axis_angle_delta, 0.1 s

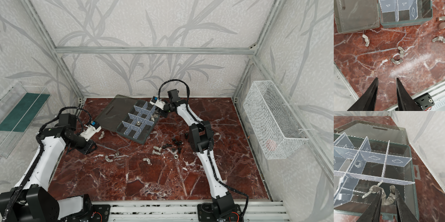R 572 9 55, 29 74 -61, 95 -29 10, 25. L 266 307 151, 31 -19 -93, -50 -86 0, 34. Camera -118 -62 888, 64 0 -77, 0 -100 0

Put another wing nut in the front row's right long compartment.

right position: 0.7 0.3 0.5; rotation: 0.01 -0.96 -0.27 2.1; gripper: 3.4
left position: 0.0 0.0 0.0; rotation: 0.68 -0.67 -0.30 0.1
